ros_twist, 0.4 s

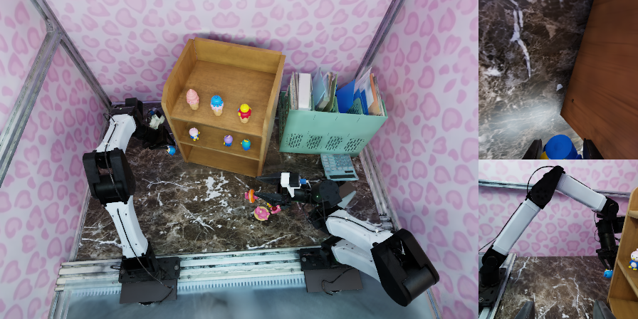R 180 -69 258, 16 97 15, 98 -18 9, 43. L 447 253 92, 11 -47 -87, 0 -88 48, 31. Camera -110 2 972, 47 -2 -88, -6 -100 -1

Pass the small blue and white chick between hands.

right_twist: {linear: {x: 0.004, y: -0.003, z: 0.003}, angular: {x: -0.10, y: -0.62, z: -0.01}}
right_gripper: {position: 0.048}
left_twist: {linear: {x: -0.101, y: -0.010, z: 0.051}, angular: {x: -0.50, y: -0.12, z: 0.47}}
left_gripper: {position: 0.000}
